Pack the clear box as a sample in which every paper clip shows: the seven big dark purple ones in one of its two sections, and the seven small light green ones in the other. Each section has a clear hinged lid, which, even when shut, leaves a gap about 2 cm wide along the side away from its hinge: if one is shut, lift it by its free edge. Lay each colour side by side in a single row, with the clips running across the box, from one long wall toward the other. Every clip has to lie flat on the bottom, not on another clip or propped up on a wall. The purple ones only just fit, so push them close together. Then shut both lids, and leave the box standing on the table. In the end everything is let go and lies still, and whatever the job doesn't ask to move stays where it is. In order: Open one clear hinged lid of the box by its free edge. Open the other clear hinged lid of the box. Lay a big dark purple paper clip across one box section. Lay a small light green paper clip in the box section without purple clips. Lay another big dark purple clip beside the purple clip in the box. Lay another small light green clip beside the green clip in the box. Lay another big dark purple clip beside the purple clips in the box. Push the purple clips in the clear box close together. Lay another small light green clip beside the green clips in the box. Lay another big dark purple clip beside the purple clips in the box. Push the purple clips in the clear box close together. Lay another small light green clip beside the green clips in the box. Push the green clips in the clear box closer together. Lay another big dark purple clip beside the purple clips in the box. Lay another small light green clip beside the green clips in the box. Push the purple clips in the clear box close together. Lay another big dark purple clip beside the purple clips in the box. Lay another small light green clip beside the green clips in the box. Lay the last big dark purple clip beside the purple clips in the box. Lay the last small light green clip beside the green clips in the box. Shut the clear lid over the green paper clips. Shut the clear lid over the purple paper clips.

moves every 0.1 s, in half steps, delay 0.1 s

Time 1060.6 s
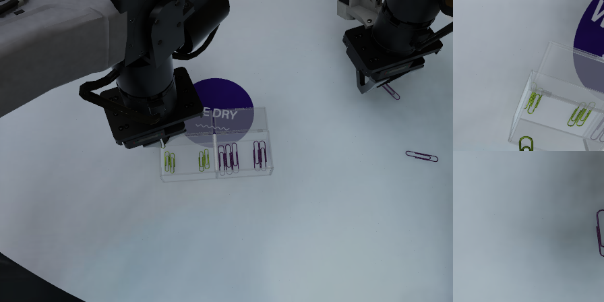C569 R554625325503600496593499537023 L481624300494600495593507536007

R543460534513474505500 L524512491510530493500
R529474530513474505500 L520506498510530490500
R520484530513474502500 L514508503509530492500
R520492530513476502500 L510510502507530493500
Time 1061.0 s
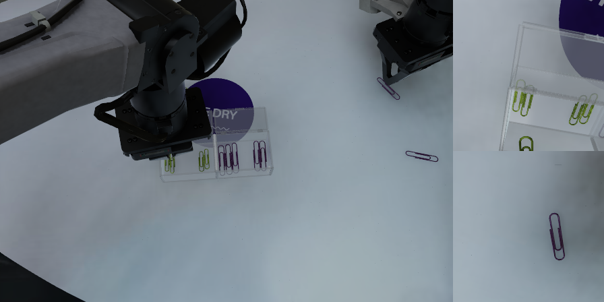C569 R562625328501600497589500545023 L483628298495600496597506523007

R521498525508478500500 L510508502507528493500
R519500517506482500500 L510506502507524493500
R511500512506482500500 L508502500506518494500
R505498509506482500500 L508496500507514496500
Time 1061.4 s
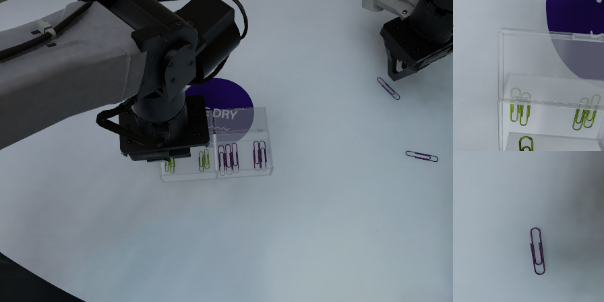C569 R565627331501600500586500551023 L482631298496600497599505512007

R501498507506482500500 L508494500507510496500
R498498507506482500500 L507494499506508497500
R500498506506484500500 L509494497504506496500
R500494506506486500500 L507492499504504496500
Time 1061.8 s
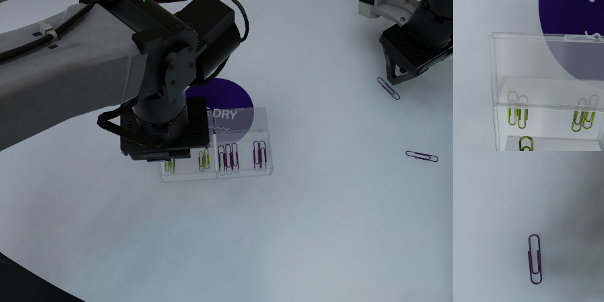C569 R566630331500600500583500556023 L483631298496600498599504509007

R500488508506488500500 L506492500504504496500
R500484508506490500500 L504490502
R500482506504492499500 L503492500
R500480506504494499500
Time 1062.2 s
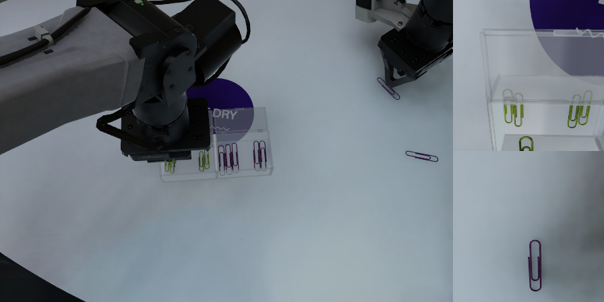C569 R566632331500600500581500558023 L484630298498600500600502507007

R501480504504494499500
R501480504504496499500
R498482504
R498482504
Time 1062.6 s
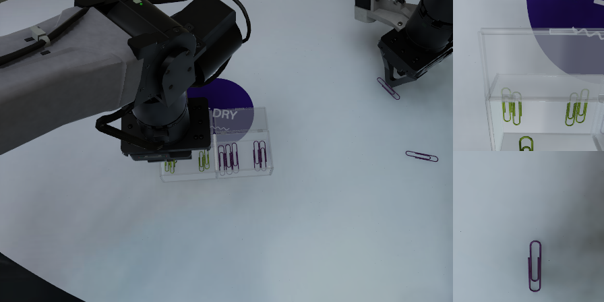C569 R566632331500600500580500560023 L484630298498600500600502507007

R498482504
R498482504
R500484503
R500486500
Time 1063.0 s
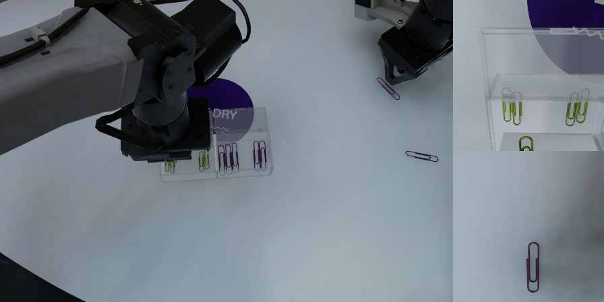C569 R565631332500600501580499560023 L484630298498600500600502507007

R502490496
R502490496
R501492499
R501496499
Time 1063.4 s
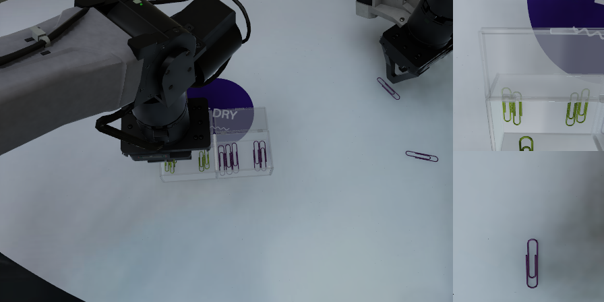C569 R566630332500600502580499560023 L484630298498600500600502507007

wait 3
R501514501 L503508503
R504528504 L504514504
R504544507500498500500 L504526504
R504556507 L503536503
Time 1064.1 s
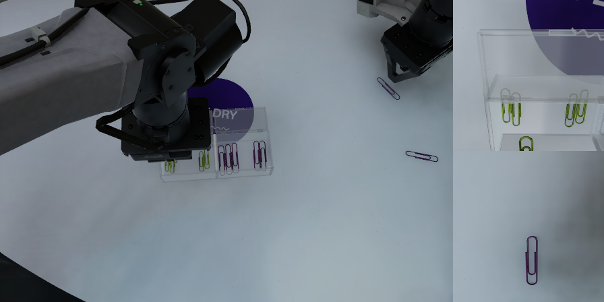C569 R566629332500600502580498560023 L484630298498600500600502507007

R504558507 L503534503
R504560504 L504536504
R504562504 L504536504
R504564502 L503538503
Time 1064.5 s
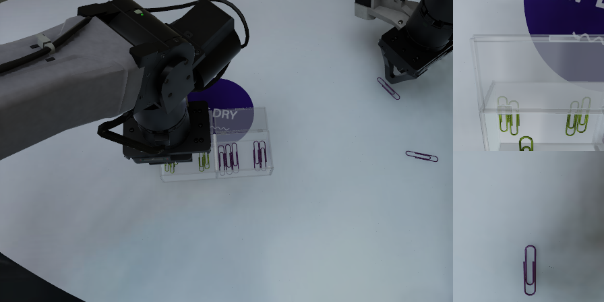C569 R566632333500600504579498561023 L484633298499600501600501507007

R506564500 L501538501
R504564502 L501538501
R506564500 L500538500496502504500
R504562499 L500536500496502504500
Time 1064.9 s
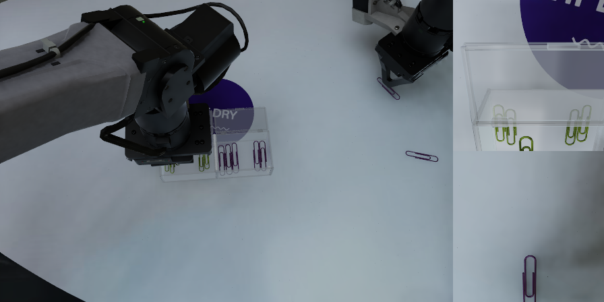C569 R566634333500600505579497561023 L484635299500600502600500507007

R506556497494500500500 L500536500496502504500
R506550497494500500500 L500536500496502504500
R506546497494500500500 L500534497494502506500
R506546497494500500500 L500530497494502506500
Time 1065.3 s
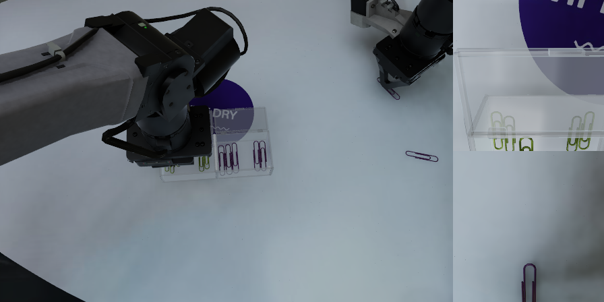C569 R565636333500600505579497561023 L484636299500600502600500507007

R507546496493500498500 L500526497494500506500
R507546496493500498500 L500524500496500504500
R506540494494500500500 L499524499496500504500
R503522497 L500520500
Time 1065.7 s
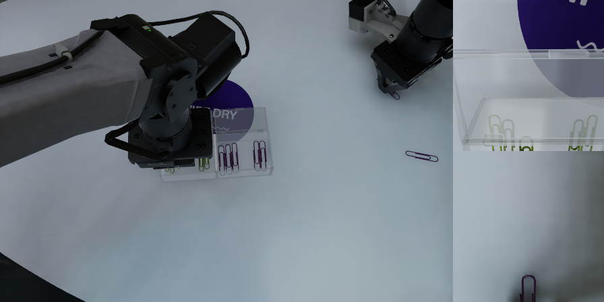C569 R566640333500600503579498561023 L484638299499600501600501507007

R501508501 L500510500
R501508499
R501508499
R501508499
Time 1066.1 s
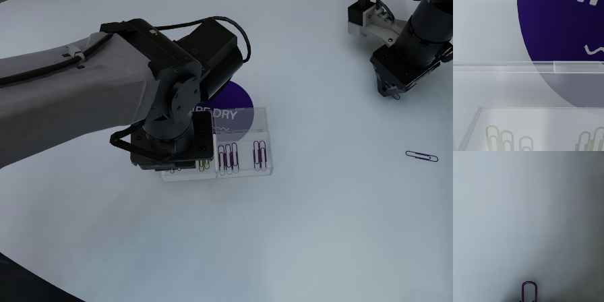C569 R566641332500600502579499561023 L484640298498600500600502507007

R501508499
R501508499
R501508499
R501508499
R501508499
R501508499
R501506499499502501484 L500500500500500500514
R501506499499502501484 L500500500500500500506
R499506496499500501493
R494504494
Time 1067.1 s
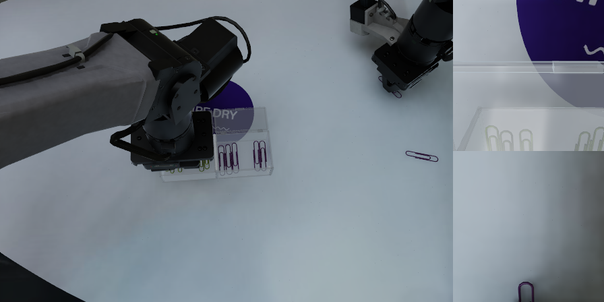C569 R567641333501600503579497561009 L484640298498600500600502507015

R496490493 L501488501
R496476493 L503474500
R497444494 L506438500
R497410494 L508402500
R475378485 L507378499
